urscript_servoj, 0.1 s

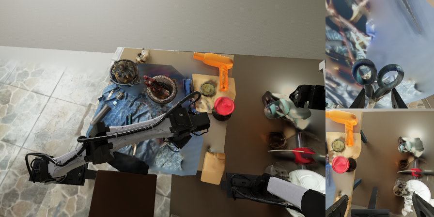R joints -14 78 98 -85 -6 -12, 274 -451 303, 44 -1 -90, -1 -100 0, 92. L joints -70 148 142 -85 0 -31, 170 -59 52, 0 2 -100, -62 -78 -1, 36. Camera -4 -24 858, 35 3 -94, 8 -100 0
servoj([-0.2485, 1.3650, 1.7148, -1.4814, -0.0976, -0.2102]) # right
rq_move(0) # right
servoj([-1.2140, 2.5895, 2.4853, -1.4887, 0.0086, -0.5428]) # left
rq_move(156) # left

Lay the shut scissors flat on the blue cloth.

servoj([-1.2135, 2.5755, 2.4617, -1.4741, 0.0104, -0.5423]) # left
rq_move(255) # left
